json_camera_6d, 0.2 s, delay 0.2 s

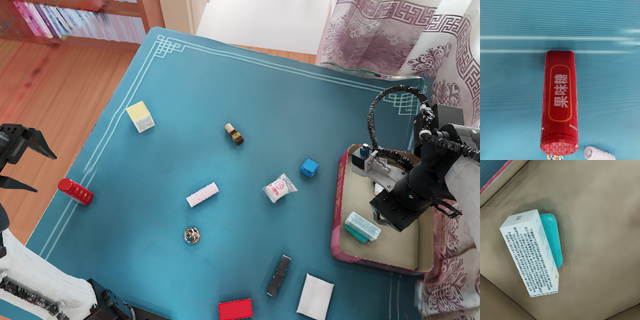R 282 98 612, -1 45 89, 78 -56 29, 46. L -384 23 614, 36 48 80, 28 -87 39, 67. Camera 699, 0 -42 -91
{"right": {"position": [0.282, 0.098, 0.612], "rotation": [-0.629, -0.697, 0.344, 0.778, -0.558, 0.289], "gripper": 0.046}, "left": {"position": [-0.384, 0.023, 0.614], "rotation": [-0.889, -0.085, 0.451, 0.284, -0.874, 0.394], "gripper": 0.067}}

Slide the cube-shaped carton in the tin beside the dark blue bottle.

{"right": {"position": [0.273, 0.104, 0.601], "rotation": [-0.767, -0.589, 0.254, 0.641, -0.700, 0.314], "gripper": 0.047}, "left": {"position": [-0.384, 0.022, 0.615], "rotation": [-0.888, -0.085, 0.451, 0.284, -0.875, 0.393], "gripper": 0.068}}
